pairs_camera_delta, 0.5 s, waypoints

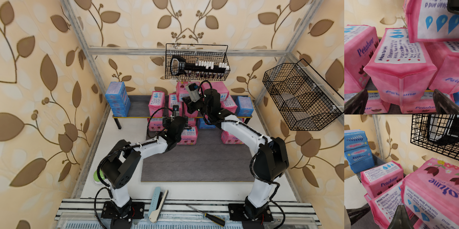R 65 -82 835, -68 -36 64, 71 -54 45, 0. L 18 6 887, 2 -57 82, 100 1 -1, 92. Camera 882, 0 -64 -77

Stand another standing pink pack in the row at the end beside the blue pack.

R: position x=+2 y=-7 z=+10 rotation rx=-0.7 ry=-0.1 rz=-0.5 | L: position x=+1 y=-18 z=+24 rotation rx=+0.2 ry=+0.3 rz=+0.4 grip=+1
